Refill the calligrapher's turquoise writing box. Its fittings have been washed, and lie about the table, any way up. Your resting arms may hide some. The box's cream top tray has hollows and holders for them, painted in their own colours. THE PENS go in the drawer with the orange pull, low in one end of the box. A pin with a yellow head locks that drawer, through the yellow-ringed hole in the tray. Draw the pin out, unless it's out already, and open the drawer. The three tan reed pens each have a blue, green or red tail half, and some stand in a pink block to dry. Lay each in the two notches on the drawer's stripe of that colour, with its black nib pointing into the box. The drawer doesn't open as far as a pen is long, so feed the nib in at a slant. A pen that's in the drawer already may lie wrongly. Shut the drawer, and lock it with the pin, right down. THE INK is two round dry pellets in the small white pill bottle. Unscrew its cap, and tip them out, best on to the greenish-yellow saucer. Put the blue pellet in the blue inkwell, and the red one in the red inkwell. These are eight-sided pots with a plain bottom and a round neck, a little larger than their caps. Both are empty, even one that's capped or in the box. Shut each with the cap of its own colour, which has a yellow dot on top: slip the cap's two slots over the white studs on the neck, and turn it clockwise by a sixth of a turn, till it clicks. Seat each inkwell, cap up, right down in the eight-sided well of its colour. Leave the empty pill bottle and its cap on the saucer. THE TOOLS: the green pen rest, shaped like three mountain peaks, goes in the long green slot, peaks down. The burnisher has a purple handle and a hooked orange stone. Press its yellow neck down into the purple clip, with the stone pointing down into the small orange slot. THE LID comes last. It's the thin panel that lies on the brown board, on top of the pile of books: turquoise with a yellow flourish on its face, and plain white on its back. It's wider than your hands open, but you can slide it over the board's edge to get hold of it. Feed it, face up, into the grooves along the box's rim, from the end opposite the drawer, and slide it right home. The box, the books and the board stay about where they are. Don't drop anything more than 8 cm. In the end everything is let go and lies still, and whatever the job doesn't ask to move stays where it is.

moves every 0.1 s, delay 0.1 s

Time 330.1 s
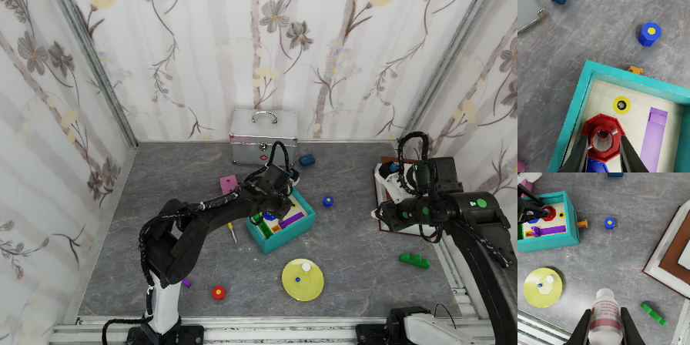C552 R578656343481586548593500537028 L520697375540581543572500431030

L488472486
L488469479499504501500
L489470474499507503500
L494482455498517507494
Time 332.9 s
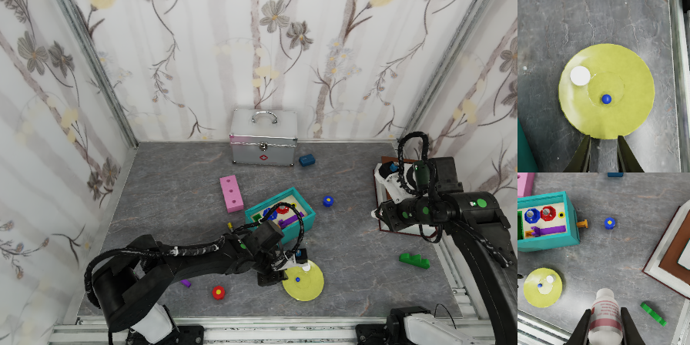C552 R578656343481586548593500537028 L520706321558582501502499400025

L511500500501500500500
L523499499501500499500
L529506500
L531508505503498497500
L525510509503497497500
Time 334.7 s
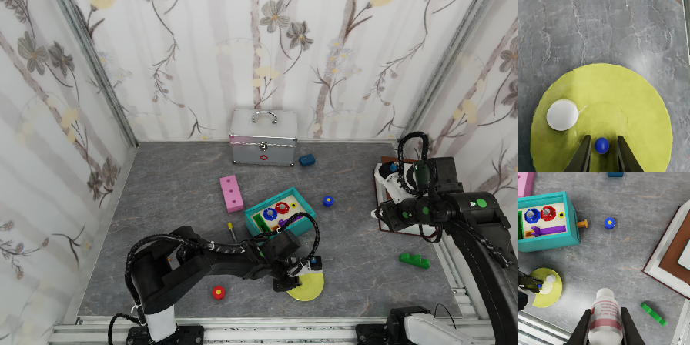C552 R578656343481586548593500537028 L531716320558581500501499400025

L499500501501500501475
L499500501500500501475
L499500499500501500489
L500499498499501500489
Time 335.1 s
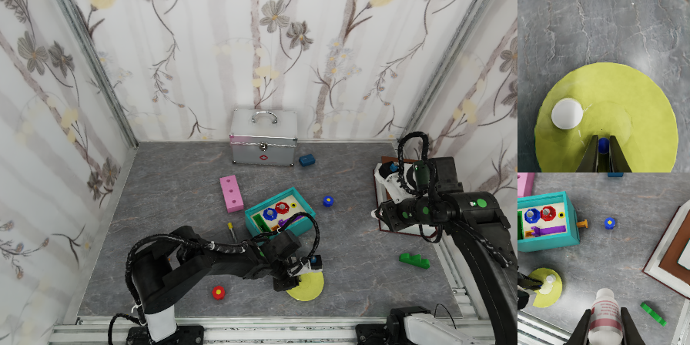C552 R578656343481586548593500537028 L531716321558582502503500400012

L500499498499501500489
hold
hold
hold
hold
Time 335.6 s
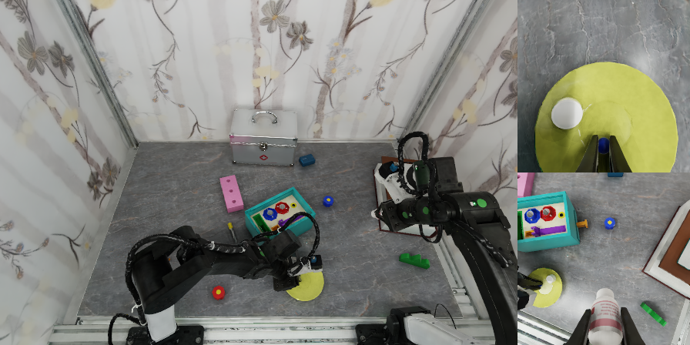C552 R578656343481586548593500537028 L531716321557582501503500400012

L500495499
L500491499
L501479500
L501468501501500499490
L501453510501494499490
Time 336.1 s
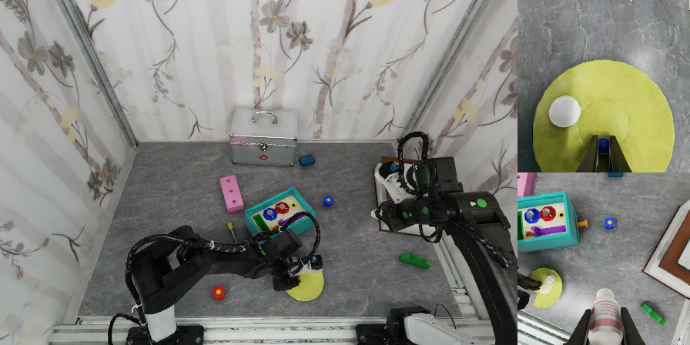C552 R578656343481586548593500537028 L531714321555584500502498400012

L501443518501489499490
L495439536501476501490
L487441549500465505490
L473447564499454506490
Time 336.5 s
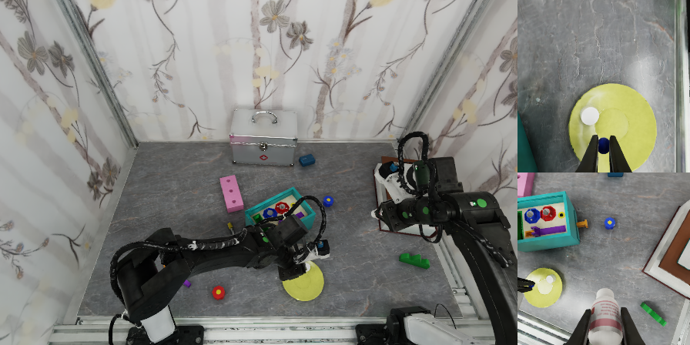C552 R578656343481586548593500537028 L533697328556583509517499401012

L464451571499447506490
L454468574499447503490
L449481576500448502490
L448501571501454501490
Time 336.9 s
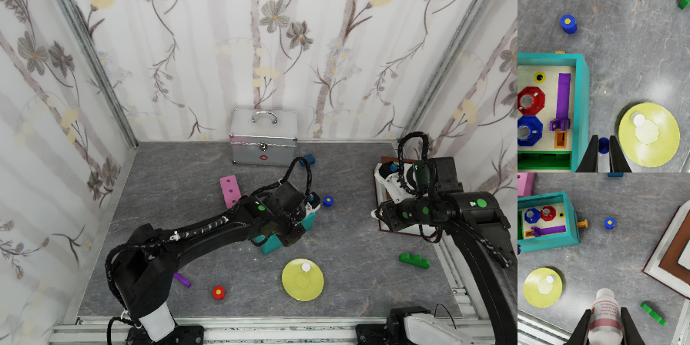C552 R578656343481586548593500537028 L524683351544583533561499421012

L452512566503459500490
L465521548503470499490
L478524535505479498490
L488522520504487498490
